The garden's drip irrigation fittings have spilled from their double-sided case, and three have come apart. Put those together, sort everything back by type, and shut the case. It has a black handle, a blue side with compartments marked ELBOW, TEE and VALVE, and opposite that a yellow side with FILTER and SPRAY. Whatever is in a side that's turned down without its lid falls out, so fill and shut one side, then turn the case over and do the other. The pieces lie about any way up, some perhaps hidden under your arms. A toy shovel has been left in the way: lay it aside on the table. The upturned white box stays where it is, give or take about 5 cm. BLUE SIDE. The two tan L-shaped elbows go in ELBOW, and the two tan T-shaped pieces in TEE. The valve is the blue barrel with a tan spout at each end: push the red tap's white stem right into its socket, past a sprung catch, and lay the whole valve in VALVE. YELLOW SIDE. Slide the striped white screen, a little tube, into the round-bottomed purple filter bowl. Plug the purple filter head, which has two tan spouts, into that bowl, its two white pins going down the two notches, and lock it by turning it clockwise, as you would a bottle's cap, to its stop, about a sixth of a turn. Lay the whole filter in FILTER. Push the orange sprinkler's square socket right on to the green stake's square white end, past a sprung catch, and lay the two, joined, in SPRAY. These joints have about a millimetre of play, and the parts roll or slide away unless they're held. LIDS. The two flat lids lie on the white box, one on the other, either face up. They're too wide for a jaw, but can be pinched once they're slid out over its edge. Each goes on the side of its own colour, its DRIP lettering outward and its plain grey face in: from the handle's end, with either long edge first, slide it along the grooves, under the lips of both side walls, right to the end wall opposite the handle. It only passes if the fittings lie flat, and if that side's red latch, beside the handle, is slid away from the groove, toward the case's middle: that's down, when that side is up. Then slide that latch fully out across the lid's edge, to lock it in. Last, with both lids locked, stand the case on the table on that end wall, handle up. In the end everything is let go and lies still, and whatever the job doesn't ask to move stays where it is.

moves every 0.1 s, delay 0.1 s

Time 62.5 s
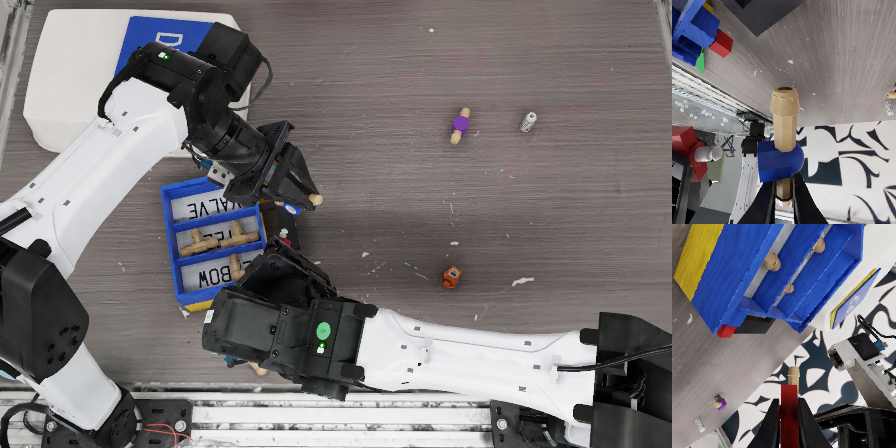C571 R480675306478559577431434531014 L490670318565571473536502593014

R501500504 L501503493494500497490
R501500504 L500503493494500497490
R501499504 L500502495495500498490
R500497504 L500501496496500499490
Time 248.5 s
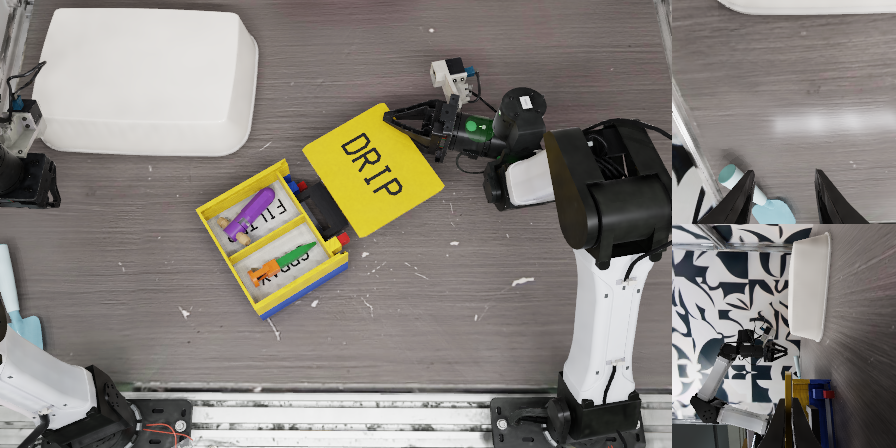C571 R515692359403502524503600503005 L391694327500600500600500495048

R487500493
R489501494
R491503495500501500496
R493505496
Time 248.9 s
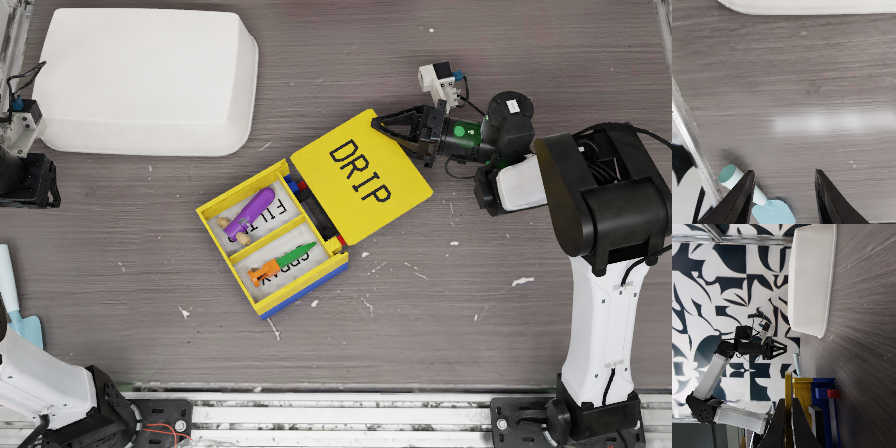C571 R511691356403503523504600503005 L391694327500600500600500495048

R493505497
R496507498500500500496
R497509499
R499511500
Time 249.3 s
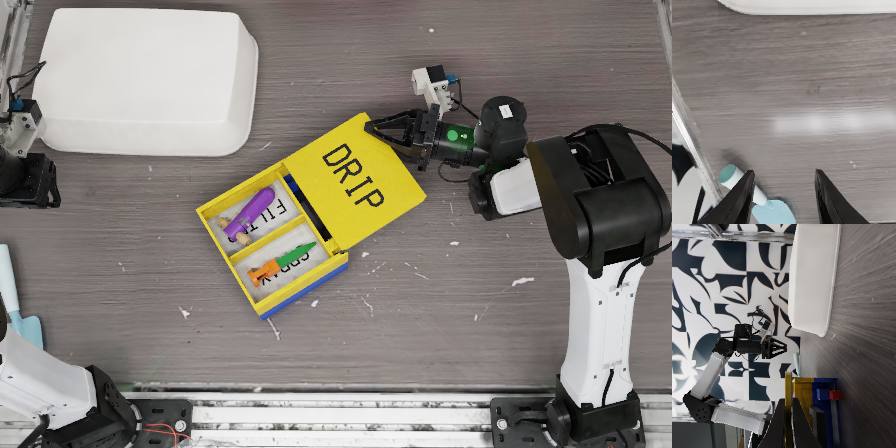C571 R509691355403502522503600505005 L391694327500600500600500495048

R500512500
R500514500
R500515500497500499496
R500516500496500499496
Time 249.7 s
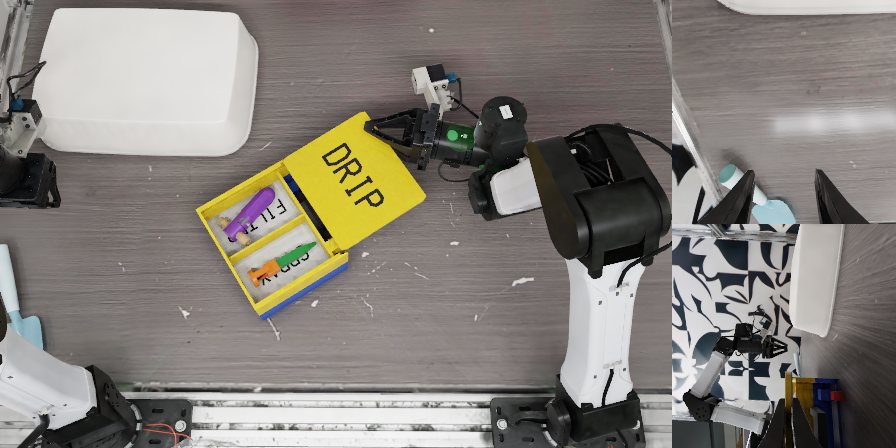C571 R509691355403502522503600506005 L391694327500600500600500495048

R500516500496500499496
R500516500496500499496
R500516500496500499496
R500516500496500499496
R500514500497500499496
R500509500
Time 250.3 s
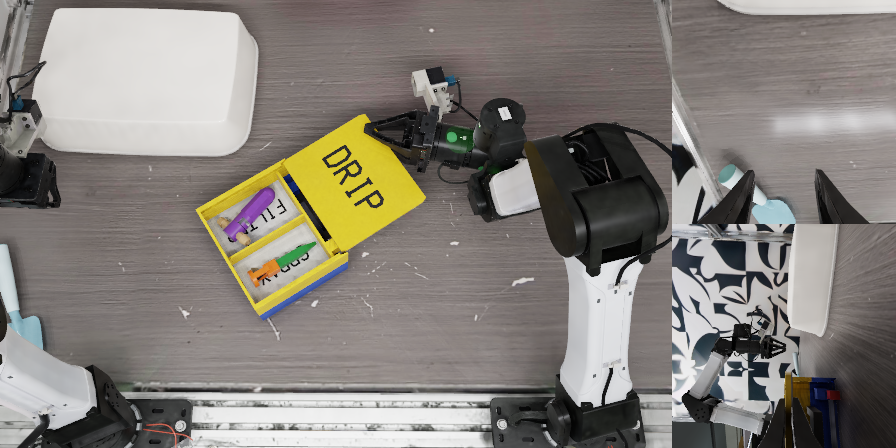C571 R509693355403502523503600504005 L391694327500600500600500495048

R500505500
R499505500
R499504500
R500504500
